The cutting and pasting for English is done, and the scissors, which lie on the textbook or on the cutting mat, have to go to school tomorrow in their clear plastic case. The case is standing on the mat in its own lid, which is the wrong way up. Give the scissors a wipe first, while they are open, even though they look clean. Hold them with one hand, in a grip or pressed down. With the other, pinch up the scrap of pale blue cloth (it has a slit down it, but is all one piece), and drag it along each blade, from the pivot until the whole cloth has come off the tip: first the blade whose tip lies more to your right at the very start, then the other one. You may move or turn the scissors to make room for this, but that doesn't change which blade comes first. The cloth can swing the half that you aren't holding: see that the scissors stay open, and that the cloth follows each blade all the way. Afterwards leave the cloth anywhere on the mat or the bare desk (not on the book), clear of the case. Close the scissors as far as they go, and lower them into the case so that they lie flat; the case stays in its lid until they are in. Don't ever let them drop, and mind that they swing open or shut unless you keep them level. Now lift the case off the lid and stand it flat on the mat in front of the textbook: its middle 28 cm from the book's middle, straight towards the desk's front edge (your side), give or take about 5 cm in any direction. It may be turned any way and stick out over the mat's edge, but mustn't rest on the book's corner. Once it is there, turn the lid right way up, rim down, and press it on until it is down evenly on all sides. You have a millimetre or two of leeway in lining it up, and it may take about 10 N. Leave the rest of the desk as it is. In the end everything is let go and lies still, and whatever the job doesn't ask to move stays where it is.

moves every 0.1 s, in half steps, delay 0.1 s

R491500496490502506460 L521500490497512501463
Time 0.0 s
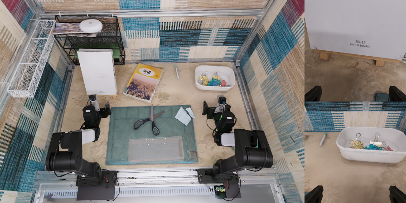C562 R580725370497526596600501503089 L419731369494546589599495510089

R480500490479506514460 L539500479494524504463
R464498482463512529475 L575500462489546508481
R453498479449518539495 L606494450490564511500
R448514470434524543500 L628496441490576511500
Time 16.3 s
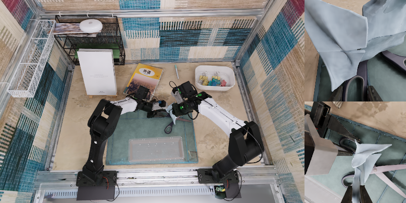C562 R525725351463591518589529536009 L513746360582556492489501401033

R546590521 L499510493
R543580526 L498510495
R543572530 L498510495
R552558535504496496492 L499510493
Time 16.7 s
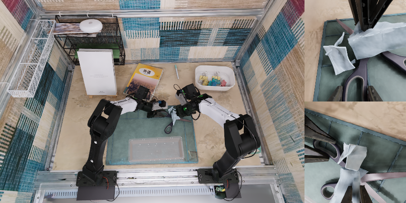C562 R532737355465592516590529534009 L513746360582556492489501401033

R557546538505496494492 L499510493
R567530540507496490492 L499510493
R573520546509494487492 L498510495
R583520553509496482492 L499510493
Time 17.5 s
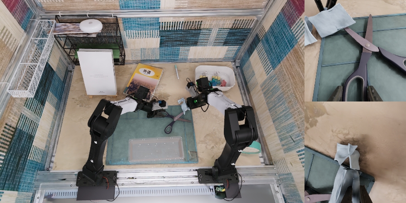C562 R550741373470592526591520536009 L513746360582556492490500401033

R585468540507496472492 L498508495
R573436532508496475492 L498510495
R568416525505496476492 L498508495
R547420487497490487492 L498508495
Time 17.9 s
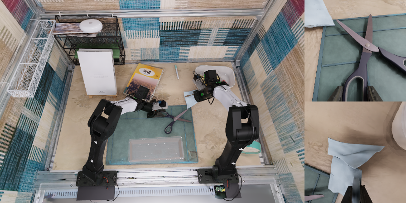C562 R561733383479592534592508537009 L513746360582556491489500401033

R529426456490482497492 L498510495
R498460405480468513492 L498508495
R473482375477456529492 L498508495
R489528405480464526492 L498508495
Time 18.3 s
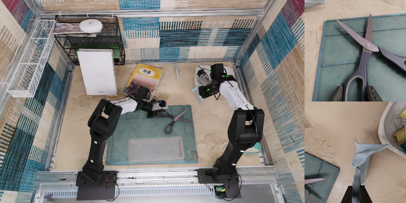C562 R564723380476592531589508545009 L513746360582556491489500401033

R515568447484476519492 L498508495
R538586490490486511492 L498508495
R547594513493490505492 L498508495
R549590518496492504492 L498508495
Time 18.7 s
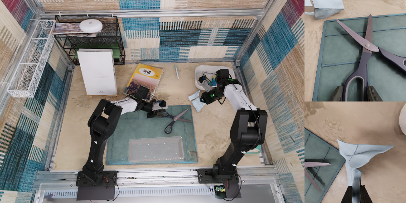C562 R567730374466591522583519553009 L513746360582556491489500401033

R547582521498494504492 L498508495
R541562521501494503492 L498508495
R533546519501494503492 L498508495
R519522512502494501492 L498508495
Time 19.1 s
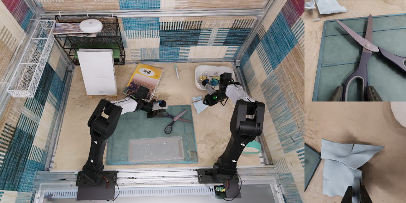C562 R574743377465592519582521553009 L513746360582556491489500401033

R509510504 L498508495
R504506496 L498508495
R504508493 L498508495
R502508492 L498508495
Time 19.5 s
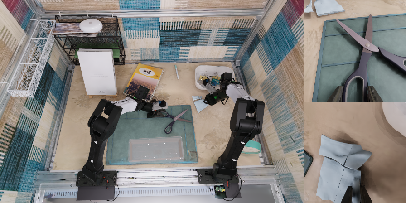C562 R575744379465591520582519555009 L513746360582556491489500401033

R502508492 L498508495
R502508492 L498508495
R504508493 L498508495
R502506492 L498508495
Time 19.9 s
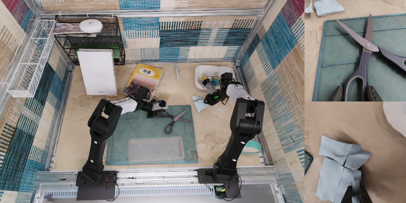C562 R576744379464591520581519555009 L513746360582556491489500401033

R501504494 L498508495
R498502495 L498508495
R498502495 L498508495
R498502495 L498508495
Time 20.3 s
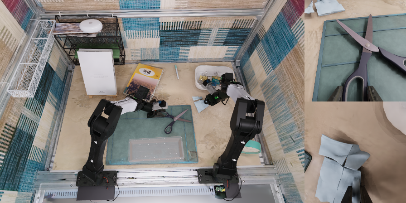C562 R576745379464591520581520555009 L513746360582556491489500401033

R500502496 L498508495
L498508495
L498510495
L498510495
R499500497500500500540 L498510495496500503521
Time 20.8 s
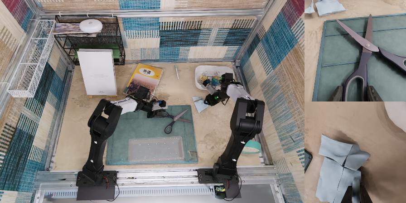C562 R576745378464591519581520555009 L513746360582556491489500401033

R499500497500500500540 L498508495496500503521
R498500499500500500540 L498508495496500503519
R498500499500500500540 L499496502
R498500499500500500534 L500496504
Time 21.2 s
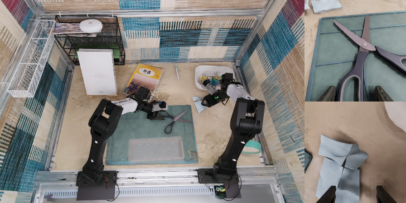C562 R576745378464591519581520555063 L513747359582556489488499401053

R498500499500500500515 L500496504
R498500499 L500496504
R499500497 L500496504
R500500500 L500496504
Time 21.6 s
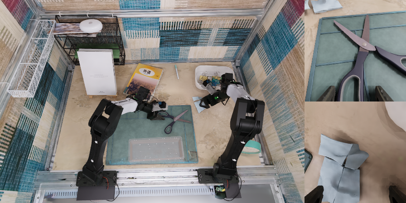C562 R576745378464591519581521555087 L513747359582556489488499401053

L500496504
R501482503 L500496504
R499466502 L500496504
R492442498501494498500 L496486504
R484420496504488496500 L493476505
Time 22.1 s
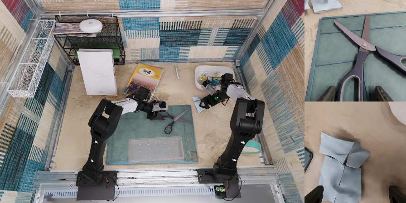C562 R576745377464592517581522555087 L513747359582556489488499401053

R456418485509466487500 L479458501500496504500
R428430466508446479500 L465442498501494507500
R406450451507430472500 L428434482500486522500
R405464444507422468500 L401426470504482533500
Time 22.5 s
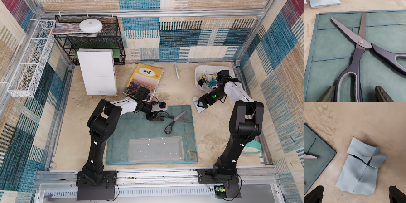C562 R567737374465593512571518568087 L510747357579561489490494401053

R412468443509420464500 L374424461505476547500
R418470441511420465500 L360428457508476555500
R421470443511418465500 L351442450506476564500
R423472444511418465500 L343454444504478569500
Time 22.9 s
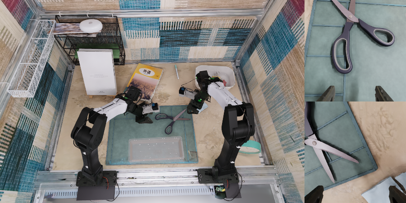C562 R549735365475597501538509592087 L491738349562579496504492400053

R423470448513418466500 L337460441500480572500
R423466453514418467500 L335462437499482573500
R439468465514432471500 L355466445500486563500
R455476473513444475500 L378468453500490554500
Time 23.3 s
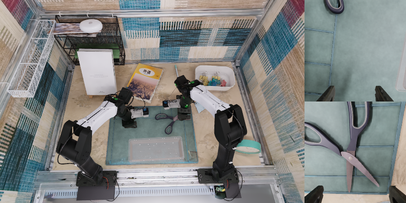C562 R532733355489599497496503600087 L468733340530595500517495402053

R486484488507468481500 L422474472502494532500
R504490500504484487500 L457478487503496517500
R513492506503494490500 L480480499504498504500
R512494508502496492500 L492480503507500499500
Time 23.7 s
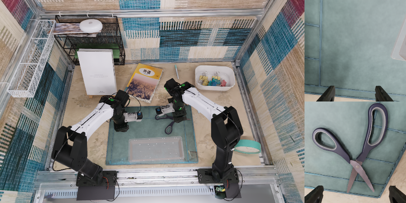C562 R527731351496600499478500598087 L457732335510599498521496402053

R510494507502496492500 L496478507509500496500
R507494508504498493500 L500478509510500494500
R506496505 L501480507507500495500
R505498503 L504488504504500496500
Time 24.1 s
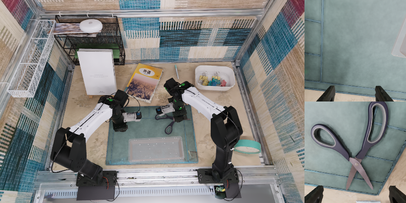C562 R528730352498600500477500597087 L455730335510600500521498402053

L505496503
L504498502
L504498502
L504498502
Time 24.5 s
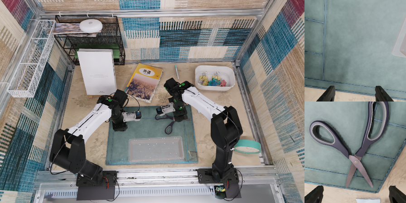C562 R529730352500600500477500597088 L455729335510599501521499402053

L504498502
L504498502
L504498502
L503498504
hold
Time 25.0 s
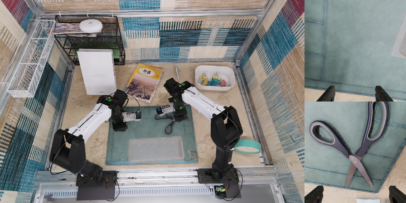C562 R529730352500600500477500597088 L456729335511599501521498402053

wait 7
R498516499499496502500
R496532500499492502500
R492558498499484502500
R490582493498480499500
R492582494498480499500
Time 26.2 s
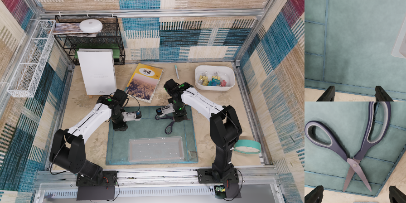C562 R528734353499600500473500596088 L456729336512599501521499402053

R490572497501484503500
R488554501503488504500
R488544501503492504500
R489534499501494503500
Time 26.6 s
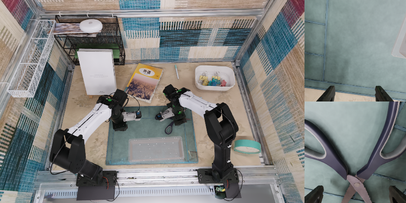C562 R528745352500600499468501595088 L456729336512599501521499402053

R494530495
R496522491
R496516489
R496512489
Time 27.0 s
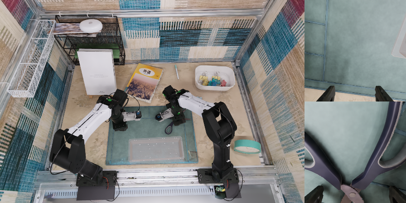C562 R527748353499600500467499594088 L456729336512599501521499402053

R497512487
R499510488
R499506493
R499506493
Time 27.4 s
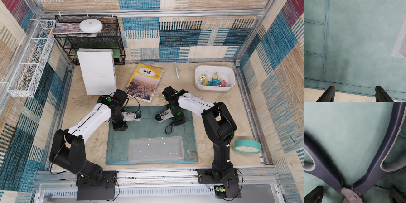C562 R527748353499600500466499594088 L456729336512599501521499402053

R499506493
R501502494498500499460
R501498494498500499460
R501498494498500499460
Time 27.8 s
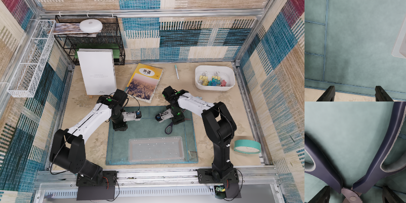C562 R527748353499600500465499594059 L456729336512599501521499402053

R503498495500500500460
R503498495500500500461
R503498495498500499481
R503498495498500499483
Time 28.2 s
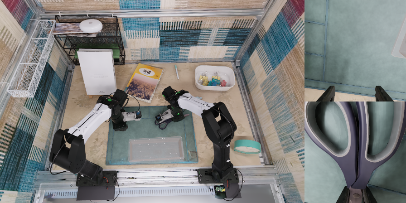C562 R527748353499600500465500594017 L456729336512599501521499402053

R503498495500500500484
R503498495500500500484
R502498496
R503498495
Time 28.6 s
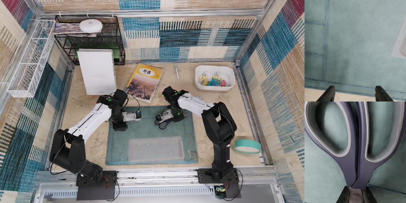C562 R527748353499600500465499594017 L456729336512599501521499402053

R503500495
R502500496
R502500496
hold
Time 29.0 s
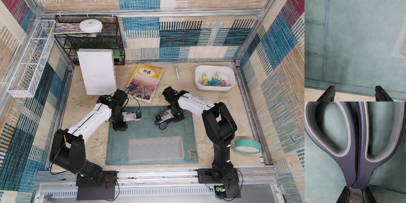C562 R527748352499600500465499594017 L456729336512599501521499402053

hold
R502486496
R502474496
R495446484498504499490
R485418477502506501490
R465384458505512503490
R451362446510518507490
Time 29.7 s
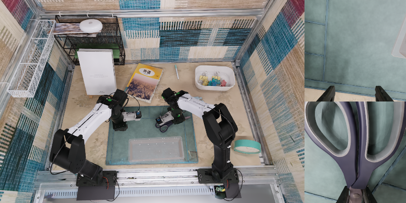C562 R527744347502600496465505593017 L456729336512599501521499402053

R445364428508526506490
R447376413507530504490
R447402400504536502490
R445420392504538502490
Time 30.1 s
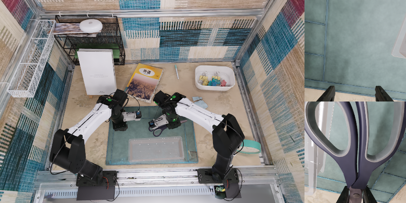C562 R518727333500600498469502595017 L456729336512599501521499402053

R441448390504542502490
R437468393506544505490
R445484414508542506490
R453494434507538508490
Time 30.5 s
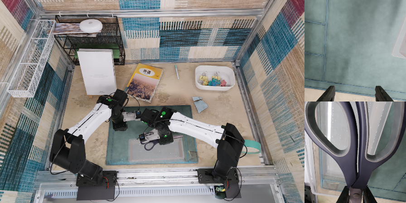C562 R509722311503600497480503598017 L456729336512599501521499402053

R469492473507532508490
R475488501508524511490
R479486516507518513490
R479486519507512513490
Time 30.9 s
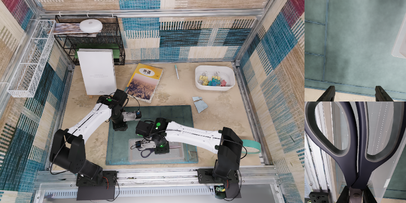C562 R507723303505600497491503600017 L456729336512599501521499402053

R479486519507508513490
R480486517507508513490
R481486515508506511490
R485486513506504510490
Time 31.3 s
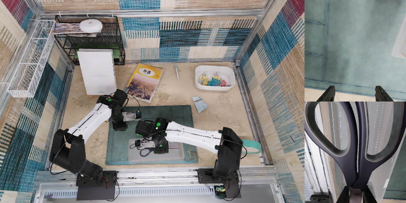C562 R505722304502600498494502600017 L456729336512599501521499402053

R490488511504502506490
R494490508
R495492506
R496494503
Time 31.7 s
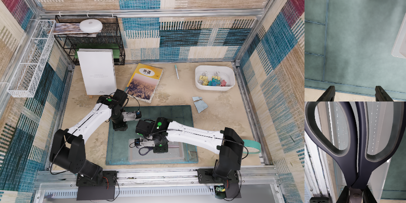C562 R504721305500600500495500600017 L456729336512599501521499402053

hold
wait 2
R504520504
R507538508
R512572508
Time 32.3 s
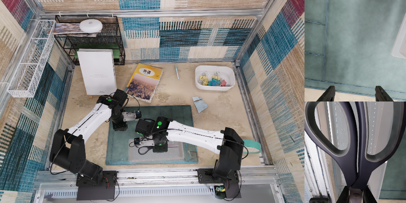C562 R504721306499600500496500600017 L456729336512599501521499402053

R512598504498500499490
R506610501
R496610503
R490600502
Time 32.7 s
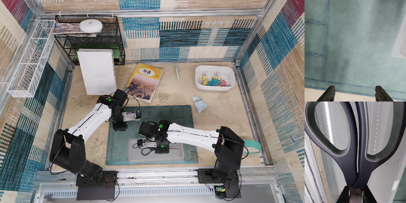C562 R507733306500600500497500600017 L456729336512599501521499402053

R490590502
R494568499
R498552499
R504538497
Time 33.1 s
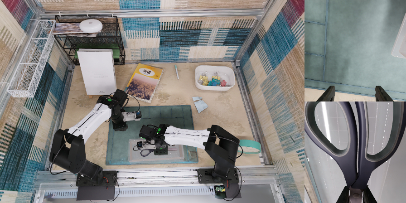C562 R505743307497600501497499600017 L456729336512599501521499402053

R509532496498496495490
R513530493496496494490
R515530492496498491490
R516530490496498491490
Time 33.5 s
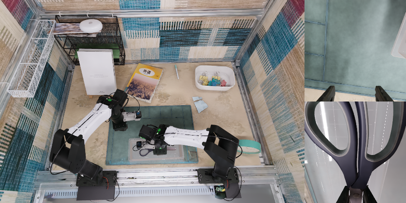C562 R504744308495600502497498600017 L456729336512599501521499402053

R516530490496498491490
R516526490496498494490
R510514494
R502504496
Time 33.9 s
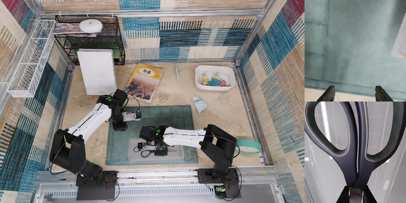C562 R506747307499600500497500600017 L456729336512599501521499402053

hold
hold
R501502498498498499514
R501502498498500499514
R501502498498500499512
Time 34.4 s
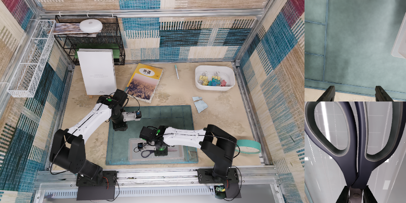C562 R506747307498600501496499600024 L456729336512599501521499402053

R503502495
R503502495
R503502495
R502486496
R502470496
R501436498
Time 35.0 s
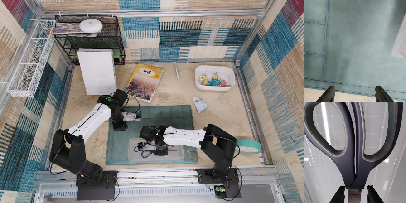C562 R506747307498600500496500600030 L456729336512599501521499402053

R496406503
R493380505504500504500
R497368501506500505500
R501364476505500512500
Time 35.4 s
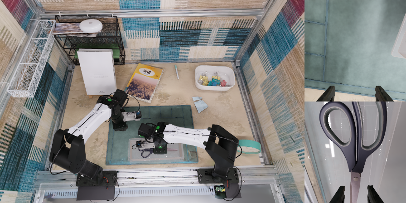C562 R505737307499600499496501600030 L456729336512599501521499402053

R501364453504500515500
R497364434503502521500
R493360429501504525500
R494380441500506522500
